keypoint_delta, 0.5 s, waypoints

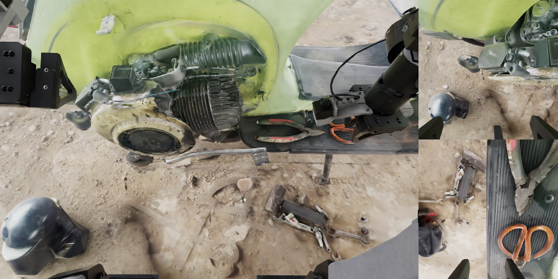R 318 394 263, 4 100 -1, 0 1 100, 38. L -253 239 226, -1 87 49, 100 1 0, 92. Camera 755, 1 86 52, 100 -1 0

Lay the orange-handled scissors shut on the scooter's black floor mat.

R499495496499500495500500504 L500500500
